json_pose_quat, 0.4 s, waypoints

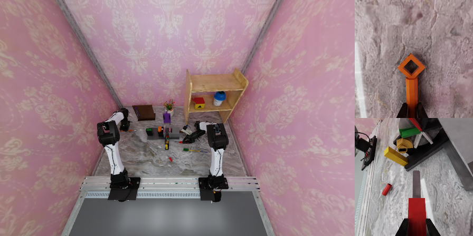R 297 -111 55, -28 82 -50, 75 -14 -65, 19. L 434 433 15, -1 25 -97, 100 1 0, 11. Camera -111 -54 898, 62 0 -79, 0 -100 0
{"right": {"position": [0.297, -0.111, 0.055], "rotation": [0.492, -0.749, -0.433, -0.099], "gripper": 0.019}, "left": {"position": [0.434, 0.433, 0.015], "rotation": [0.091, -0.697, -0.705, -0.088], "gripper": 0.011}}

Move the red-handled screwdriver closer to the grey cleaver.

{"right": {"position": [0.288, -0.093, 0.065], "rotation": [0.532, -0.726, -0.431, -0.069], "gripper": 0.007}, "left": {"rotation": [0.091, -0.697, -0.705, -0.087], "gripper": 0.002}}
